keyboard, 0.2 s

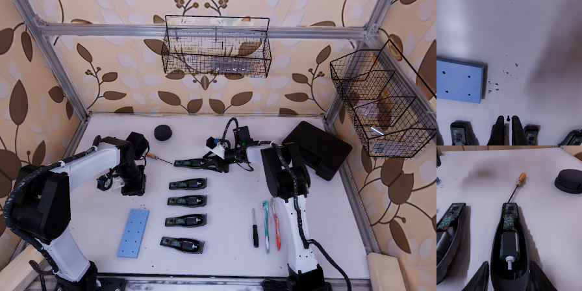R -49 831 601, -91 42 7, 8 2 100, 41. L -272 797 448, 3 100 1, -12 -1 99, 5. Camera 862, 0 77 64, 100 0 0

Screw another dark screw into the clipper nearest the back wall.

R> x5 L> d24 f2 w43 e1 l1 x5
